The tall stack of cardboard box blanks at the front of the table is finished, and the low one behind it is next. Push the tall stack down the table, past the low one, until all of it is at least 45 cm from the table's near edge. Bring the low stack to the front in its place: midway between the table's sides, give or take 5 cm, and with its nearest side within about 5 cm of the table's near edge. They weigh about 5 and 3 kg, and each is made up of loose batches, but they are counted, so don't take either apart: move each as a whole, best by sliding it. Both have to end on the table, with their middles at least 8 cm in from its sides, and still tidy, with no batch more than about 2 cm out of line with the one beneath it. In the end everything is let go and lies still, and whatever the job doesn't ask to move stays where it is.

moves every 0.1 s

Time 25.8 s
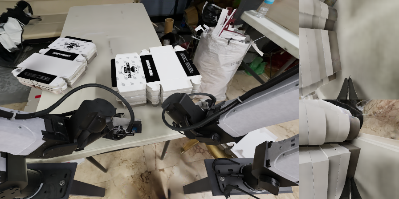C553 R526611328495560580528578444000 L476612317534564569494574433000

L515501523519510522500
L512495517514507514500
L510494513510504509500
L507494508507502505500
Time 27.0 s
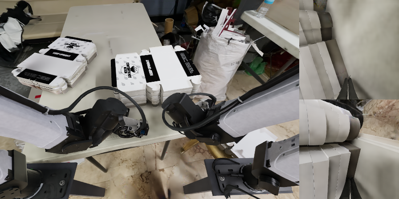C553 R526611328495559580528578444000 L480612322530559575475580446000

hold
hold
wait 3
R499500500 L501499504500501499500
R499500500500498500500 L502499508500502499500
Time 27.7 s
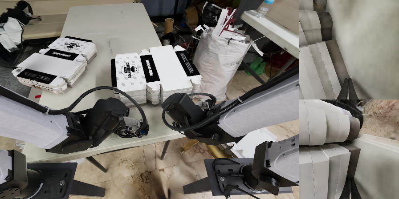C553 R526611328495559580528578444000 L480611322530559575475581447000

L500500512
R500501500 L497501515500500499500
R498501503500499501500 L496501512
R496501505502500502500 L496499511501498499500
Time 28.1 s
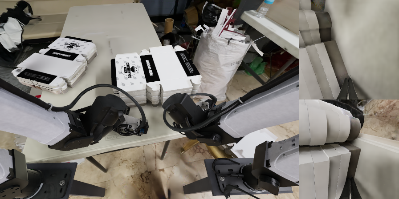C553 R526611328494559581528579445000 L480612324531560573473580446000

R493495508503500504500 L495496512503496499500
R491489511505501505500 L493496514503494499500
R491483513506502506500 L493493515504494499500
R489478516507502507500 L493491515504494499500
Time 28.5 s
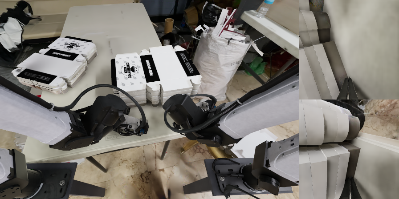C553 R526611328493558581527579446000 L480613324532560573473580446000

R488476520507503508500 L493489519505494499500
R486474525508504509500 L492488523505495499500
R485474532508505509500 L491488529505494499500
R484474538507507508500 L490488534505494499500
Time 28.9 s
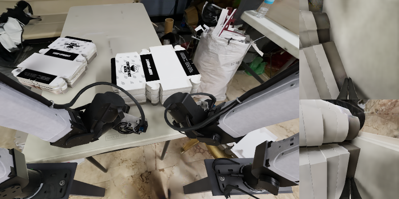C553 R525611330493558581525580445000 L480613326532561573472579446000

R483474543508508508500 L490488538505493498500
R483474546508509508500 L489488539505494498500
R484474547508509508500 L490487538505495498500
R484474547508509508500 L491488537505496499500
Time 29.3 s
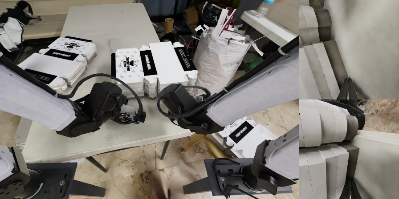C553 R523611337496559581521579443000 L477613335530560574474580445000

R484473548509508508500 L492488536505496499500
R485473548509508508500 L492489536505496499500
R485472549509508508500 L492488536505497498500
R485472550509508508500 L492489536505497498500
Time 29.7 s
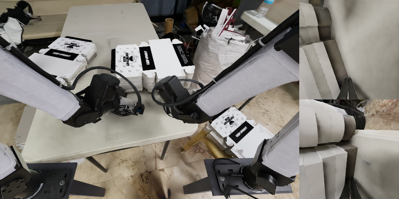C553 R521612344499559581518579442000 L476613343529560574474580445000

R485471550509508509500 L492488536504497498500
R485470551509508509500 L492489536504497498500
R486470552510508509500 L492488535504498498500
R486470552510508509500 L492489534504498498500
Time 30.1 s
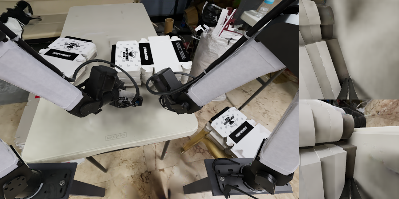C553 R519612352502560580515579441000 L474612351528559575475580446000

R487470553510508509500 L492490533504498498500
R488469553511508510500 L492492533503498499500
R488468554511508510500 L492492533503499499500
R489468554511508510500 L491492533503499499500
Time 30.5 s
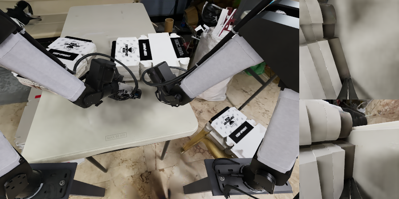C553 R516612359504560580512579440000 L472612359527559576476581446000

R489468554511508510500 L491493532503499498500
R489468554511508510500 L491493531503499498500
R490468555511508510500 L491493530503499498500
R490468555511508510500 L491494530
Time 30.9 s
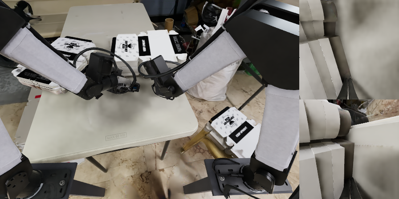C553 R514612367506560580510579440000 L470611367527558577477581447000

R491468555511508510500 L492494530
R492468555511508510500 L492494530
R492468555511507511500 L492494529
R493468555511507511500 L491494529
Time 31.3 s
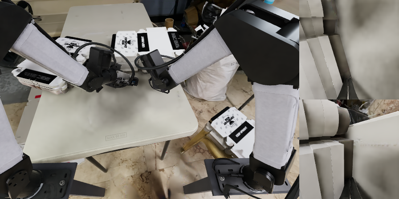C553 R512612374507559580508580440000 L468611375526558578477582447000

R493469555511507511500 L491494529
R493469555511507511500 L491495529
R494469555512507511500 L491495529
R494469555511506511500 L492495528
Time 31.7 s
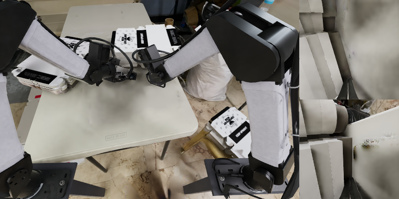C553 R510612382509559581505581441000 L465611383525558578478582447000

R495470554511506511500 L492495528
R495470554511505511500 L493495527503501498500
R495470554511505511500 L493495527503501498500
R496471554511505510500 L493496527502501498500
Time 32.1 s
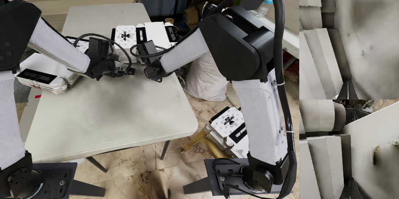C553 R508612389510558581502581442000 L463611391524557579478582447000

R496471554510504510500 L493495527502502498500
R496471554510503511500 L493496526502502498500
R497472553510503511500 L494496525502502498500
R497472553510503510500 L495497525502502498500
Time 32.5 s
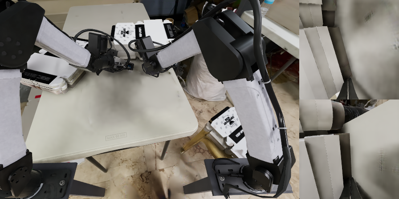C553 R506612397510557582500582443000 L461611399524556579478583448000

R498473552510503510500 L494498525501502498500
R498473552510502510500 L494499525501503498500
R499474551510502510500 L494499524501503497500
R499475550509501510500 L494500524501503497500
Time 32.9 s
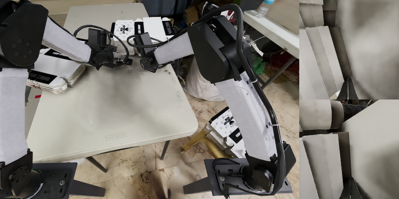C553 R503613405510556583499583444000 L459611407524555580478583449000

R500476550509501510500 L494500523501503497500
R500476549509500510500 L494501523501503498500
R501477549509500510500 L494501523501502498500
R500500500500500500500 L500500500500500500500
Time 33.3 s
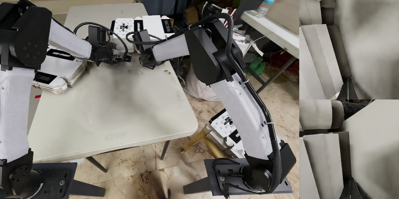C553 R502612410511555583499583445000 L458611413524555580478583449000

R500500500 L500500500
R505498496 L498501498
R504499496 L498500498
R502499496 L498500498
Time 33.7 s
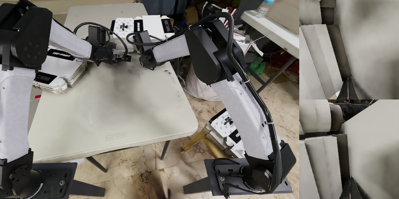C553 R503613409511554583498584445000 L457612413524555580478583449000

L499500498
L499500498
L499500498
R507499500 L499500498
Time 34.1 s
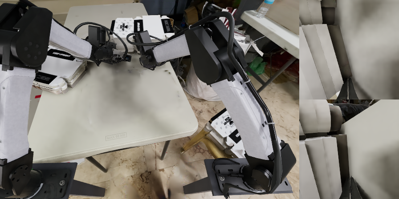C553 R503613409511554583498584445000 L457611413524555580478584450000

R519499499499497501500 L498501497
R531499499499495501500 L498501497
R534500500498495500500 L498500498
R522500502498496500500 L499498500
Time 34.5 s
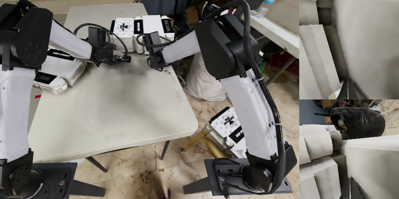C553 R513613408510555583498584445000 L457612413524555580478583449000

R505499501498496500500 L499497500
R496499500499496500500 L499497500
R495499500499496501500 L500497500
R496499500499497501500 L500496501
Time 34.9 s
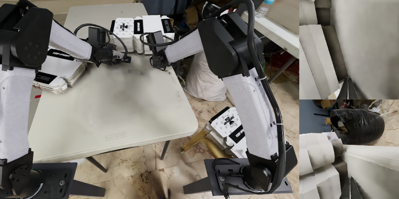C553 R514613409510555583499583445000 L457613412524556580478583449000

R496499500499497501500 L501496501
R496499500 L501496501
R497499500 L501496501
L500496501
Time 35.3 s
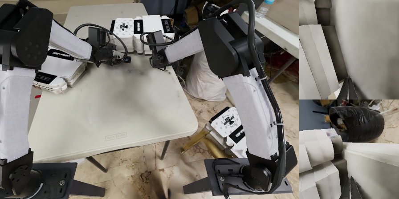C553 R513613409507556583500583444000 L457613412524555580478583449000

L500496501
L501497501
L501497501
hold
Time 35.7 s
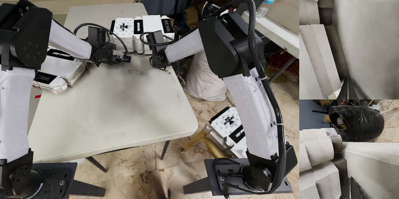C553 R513613409507556583500583444000 L457612413524555580478583449000

hold
R500500503
R500501506
R500500510
R498499513
R498500515503500501500
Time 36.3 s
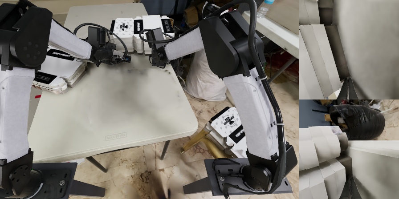C553 R512611410506556583500583444000 L457612413524555580478583449000

R501506515504501502500
R504496520507502504500
R506484525510503506500
R507479526511503506500
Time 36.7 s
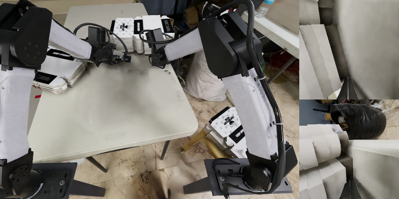C553 R512611410506555583500583445000 L457612413524555580478583449000

R508475528512504507500
R508472530513504508500
R509468531513504508500
R508469537513503509500
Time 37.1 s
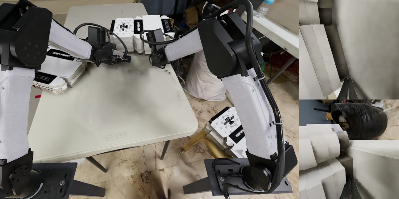C553 R512611411505554584500584446000 L457612413524555580478583449000

R507469543512503509500
R506468549513502510500
R504466553513502511500
R502463552514502511500
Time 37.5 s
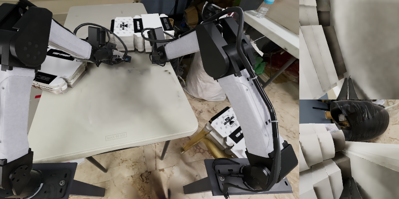C553 R512613418503555584499584445000 L457612413524555580478583449000

R500460549515502511500
R500460540515502510500
R499460531514501510500
R502472520509502506500
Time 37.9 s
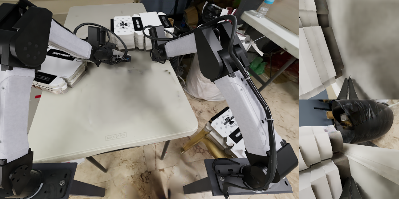C553 R512613423502553585497585447000 L457612413524555580478583449000

R505484513504504502500
R508493508501505500500
R511501503499505498500
R511501504500505499500
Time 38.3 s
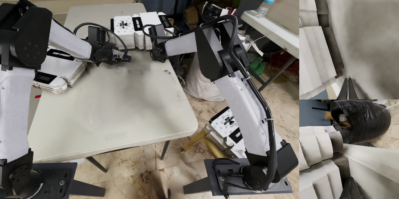C553 R513613422503555583498583445000 L457612413524555580478583449000

R510500505501505499500
R509500505501505500500
R509500505501505500500
R508500505501505500500
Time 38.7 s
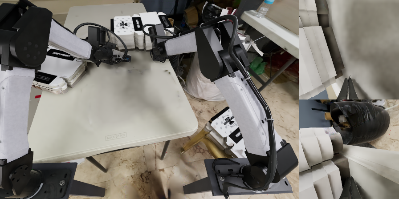C553 R513613422505556583498583444000 L457612413524555580478583449000

R508500505502504500500
R507500505502504501500
R506501504502503501500
R506501504502503500500
R506502504501503500500
R506502504501503500500
R505501504502503500500
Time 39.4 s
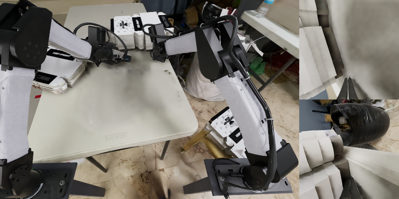C553 R514613423506556583497583444000 L457612413524555580478583449000

R504501503
R504500503
R503500503
R503500503
R503500503
R504500503
R504500503
R504500503
R503501503
R503500503
R504500503
R507499486
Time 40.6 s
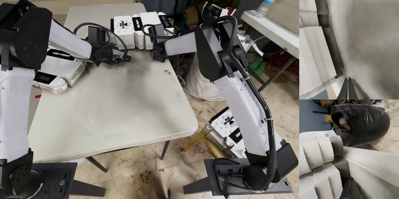C553 R514613423507555584496584446000 L457612413524555580478583449000

R510497469
R512495466497498496500 L493495489498496495500
R507491470494494493500 L487489478497492490500
R505485473494488489500 L475480456495484481500
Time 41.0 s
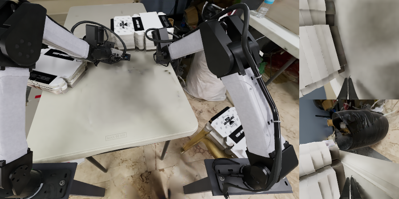C553 R520612416510554583497584446000 L456607409524553581485585449000

R507479471493483485500 L464478442493478474500
R507474469493479482500 L454480435491474468500
R505472469493477481500 L450482435490471464500
R503477466493475480514 L450487436490471462514
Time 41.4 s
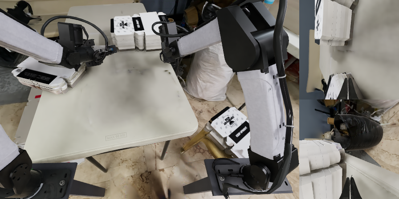C553 R526604409509556582517581443002 L443594389519550585524581447002

R503482464492474480507 L453490437491472461507
R504485464491474479514 L455494440491473459515
R504485464491473479510 L455497442492474458510
R503485464492473480523 L456500446492476457523
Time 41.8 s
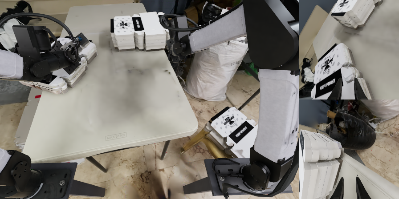C553 R531598401506559580543571444022 L426584371513545588568561459022

R503486463492473480516 L458504448492477457516
R503487463493473480523 L461509452492479456523
R504488463493472481516 L463513454493481455516
R504489463493472481523 L465517458493482454523
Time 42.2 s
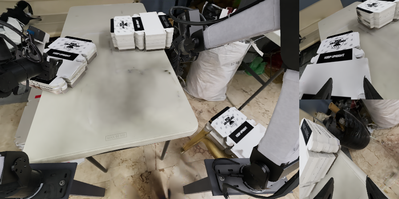C553 R537592394503562579565559452053 L409579357508539592594526480053

R504490462493472481516 L467520461493484453516
R502491462494472481522 L470523466494486452523
R502492462494472482515 L472526469495488451516
R502493462494472482518 L475529474496489451519
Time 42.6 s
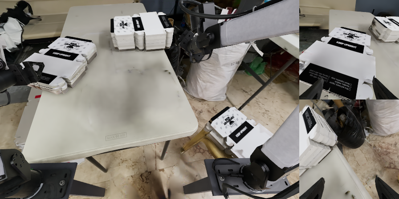C553 R542586386500564577583543464082 L394579347505534594599483500083

R502493463494472482512 L477531479496491450512
R502494463494471483506 L479539483495492448506
R502494463495471483500 L480541485496493447500
R502495462495471484500 L482544489495493446500
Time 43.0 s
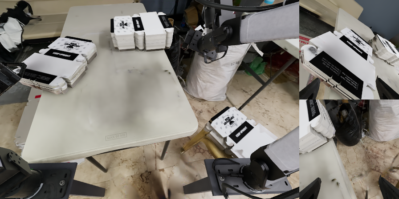C553 R548581378497567575594527480091 L381584344507527596580441510091

R500496462495471484500 L483546492495494445500
R500497463496471485500 L482546498496495445500
R500497463496471485500 L479543504497495446500
R498499465496473486500 L482540507497496450500
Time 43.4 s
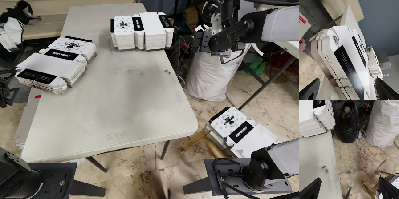C553 R553576371494568573599510498091 L371596345512521597543411514091

R496500468496475488500 L486539507496496453500
R493504473496478491500 L492534505496498462500
R492507475496481494500 L495530502496498469500
R489510479496485497500 L499523499496499479500
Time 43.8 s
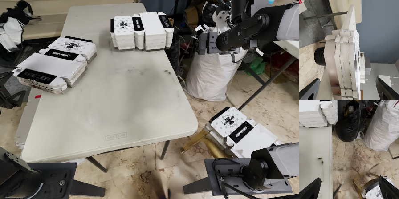C553 R555573367492569572599499511091 L367602348516516598511402514091

R488511481495488499500 L502519497496499486500
R487512483495490501500 L503516496496499492500
R487512484495491502500 L503516495497499494500
R488511485496492502500 L503516495497500496500
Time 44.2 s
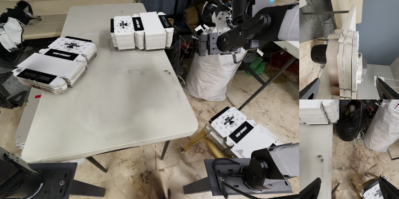C553 R555574366491570571599498514091 L367603348516515597505401515091

R488511485496492502500 L503516495497500496500
R489508487496493502500 L503514496497500497500
R491504492498495502500 L502509497
R493502496499497501500 L502506498
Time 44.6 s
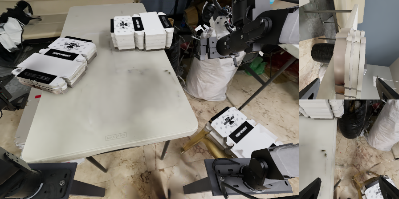C553 R554576363487572568598500519091 L367606347517517597502401517091

R496502498 L501504498
L501503498
L501502499
L502501499
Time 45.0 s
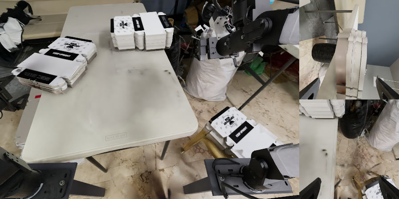C553 R553576363486572568598500520091 L367606347517517597502401517091

L502501499
L502501499
L502501499
hold
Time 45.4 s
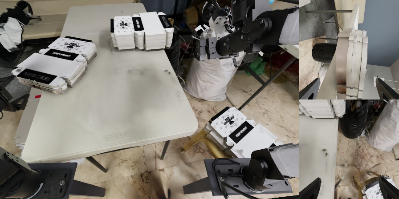C553 R553576363486572568598500520091 L367606347517517597502402517091

hold
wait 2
L501501508500502499500
L501502516501503499500
L500501525501505500500
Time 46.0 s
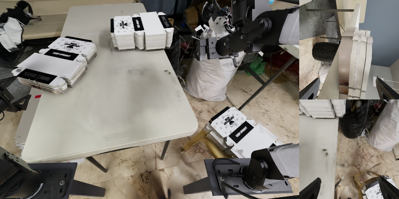C553 R553576363486572568598500520091 L368608348518518597501402518091

L500497533502507501500
L499494533502507501500
L499494529502505501500
L500495520501504501500
